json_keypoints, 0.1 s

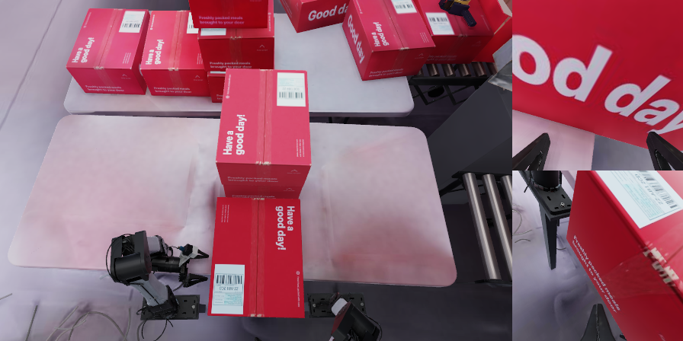R -103 -11 149, 64 50 -59, 75 -57 34, 0. L 137 184 58, -5 -96 -27, -91 -6 40, 94. Camera -17 0 1248, 42 -1 -91, -1 -100 1
{"right": {"points": [-180.0, -70.3, 219.6, -110.9, -5.1, 145.6, -95.9, -16.5, 152.4]}, "left": {"points": [143.0, 299.4, 90.0, 84.5, 180.5, 80.5, 188.5, 187.5, 34.6]}}

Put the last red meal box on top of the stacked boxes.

{"right": {"points": [-191.0, -71.1, 170.6, -110.6, -2.7, 112.7, -97.0, -15.4, 120.1]}, "left": {"points": [143.1, 299.4, 89.9, 84.3, 180.5, 80.5, 189.0, 187.6, 34.5]}}
